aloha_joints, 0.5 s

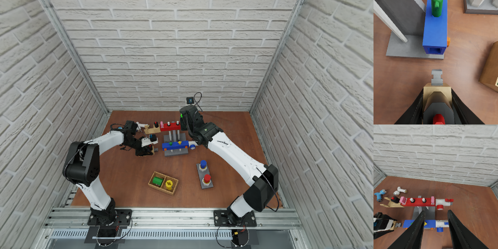R joints 41 88 88 -34 28 17, 387 -81 318, 86 12 -49, 14 -99 0, 40. L joints -10 104 67 -40 34 64, 341 150 67, 9 -59 -80, -98 -20 3, 37. Camera -140 -73 889, 64 1 -77, 1 -100 0
[-0.170, 1.820, 1.164, -0.692, 0.591, 1.121, 0.42, 0.718, 1.528, 1.528, -0.591, 0.496, 0.294, 0.45]

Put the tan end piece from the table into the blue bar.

[-0.183, 1.832, 1.210, -0.687, 0.641, 1.144, 0.00, 0.718, 1.528, 1.528, -0.591, 0.496, 0.294, 0.45]
